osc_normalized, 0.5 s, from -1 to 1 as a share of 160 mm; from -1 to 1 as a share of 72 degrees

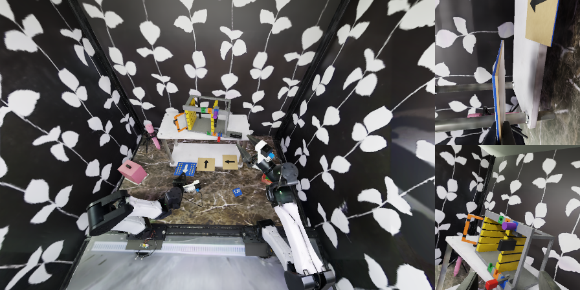R 251 -164 477, 65 68 33, 63 -73 27, 55. L 280 137 134, 99 -6 -14, -14 -2 -99, 3. Camera -125 -57 908, 64 0 -77, 2 -100 2

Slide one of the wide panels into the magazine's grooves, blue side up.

[-0.207, 0.009, -0.026, -0.061, -0.095, 0.194, -0.23, -0.156, -0.104, 0.229, -0.156, 0.080, -0.211, 1.00]
